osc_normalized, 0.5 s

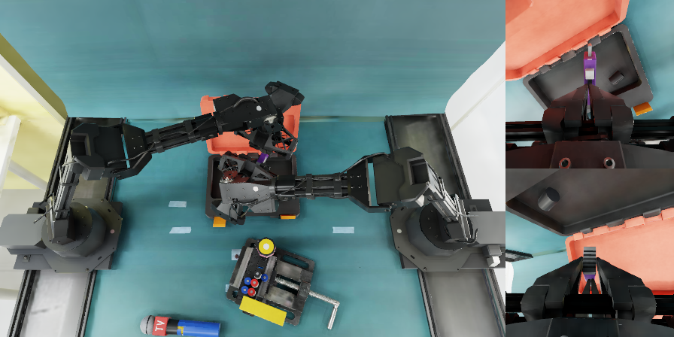R 166 -13 115, 64 -30 -71, 47 88 5, 16. L 194 -27 143, 12 0 -99, -46 -88 -6, 0. Camera -202 -7 873, 42 1 -91, 0 -100 -2

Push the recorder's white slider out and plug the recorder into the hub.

[0.000, 0.000, 0.000, 0.000, 0.000, 0.000, 1.00, -0.006, -0.001, 0.014, 0.000, 0.000, 0.000, 1.00]
